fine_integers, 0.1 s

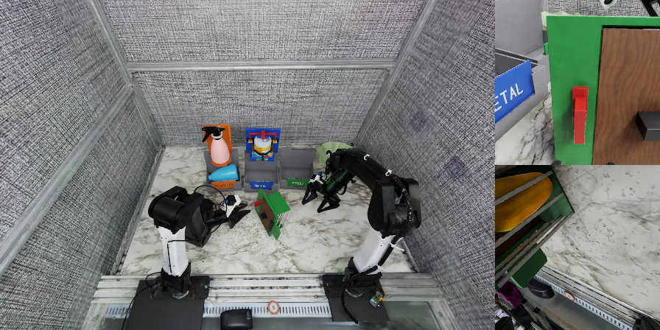R 253 -190 142, -30 57 -77, -14 -82 -55, 79. L 276 72 86, 39 -91 -14, -92 -39 0, 27. Camera -156 56 856, 66 1 -75, -1 -100 -2
25332,-19029,14196,-24994,544,4411,7873,27568,7164,8559,16187,-10701,14126,2669

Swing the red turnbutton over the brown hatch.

25815,-17105,14291,-23965,3064,6224,7960,27979,6858,8753,16122,-10680,14383,2634
